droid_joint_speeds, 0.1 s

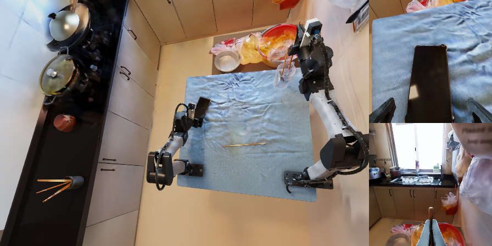R joints 10 102 87 21 1 0, 562 -212 402, 98 16 10, 16 -99 0, 4. L joints -1 78 22 16 14 11, 334 263 63, 74 -26 -62, -32 -95 0, 93. Camera 2 4 1060, 25 30 -92, 8 -95 -29

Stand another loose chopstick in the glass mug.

[0.00, 0.08, 0.00, 0.07, -0.01, 0.01, 1.00, 0.00, 0.00, 0.00, 0.00, 0.00, 0.00, 0.00]
